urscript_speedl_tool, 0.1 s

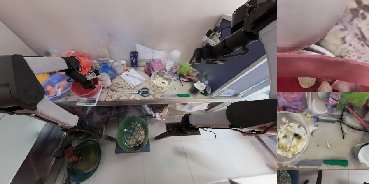R 339 242 377, -2 86 51, 100 1 3, 92. L -341 483 386, 24 95 19, 66 -2 -75, 19. Camera 555, 2 82 58, 100 -2 0

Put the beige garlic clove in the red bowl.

speedl(in_tool([0.000, 0.000, 0.000, 0.00, 0.00, 0.00]), a=5) # right
rq_move(0) # right
speedl(in_tool([-0.009, -0.001, 0.026, 0.00, 0.00, 0.00]), a=5) # left
rq_move(220) # left
